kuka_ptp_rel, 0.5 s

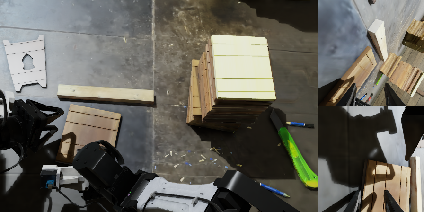R joints 53 92 28 16 8 -45, 230 37 24, 51 44 -74, 83 -6 55, 37. L joints -5 89 28 11 42 -70, 308 91 61, 43 -70 -57, 54 -31 78, 45. Camera 0 -3 871, 38 -15 -91, -6 -99 14

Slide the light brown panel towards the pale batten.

R: PTP_REL {A1 -0.09, A2 0.05, A3 0.01, A4 0.01, A5 -0.05, A6 -0.07}
R: GRIP(37.2)
